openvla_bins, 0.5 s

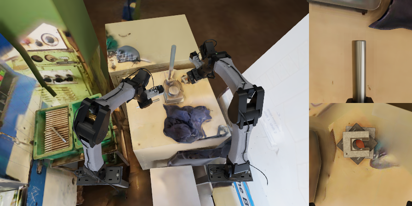R 231 -144 978, -16 17 97, 90 -39 21, 91. L -33 -2 962, 32 30 90, 37 83 -41, 13. Camera 908, -1 -46 -89

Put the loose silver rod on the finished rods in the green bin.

128 128 128 128 128 128 255 90 88 130 122 106 96 0
